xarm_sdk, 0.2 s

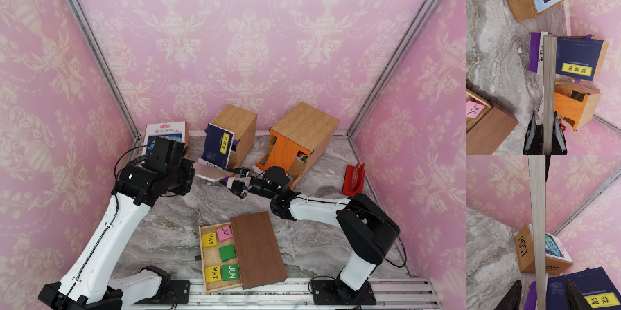R 319 91 232, 35 93 -2, 71 -25 66, 42. L 280 192 308, 62 -22 -75, 70 -25 66, 7. Camera -122 61 885, 63 0 -77, 0 -100 0
right.set_servo_cartesian([319.3, 90.6, 232.2, 91.6, -48.6, 158.1])
right.set_gripper_position(395)
left.set_servo_cartesian([280.5, 191.6, 307.7, 138.4, 0.1, 70.3])
left.set_gripper_position(61)

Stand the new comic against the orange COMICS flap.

right.set_servo_cartesian([321.2, 99.8, 231.1, 91.8, -49.1, 157.7])
right.set_gripper_position(404)
left.set_gripper_position(0)
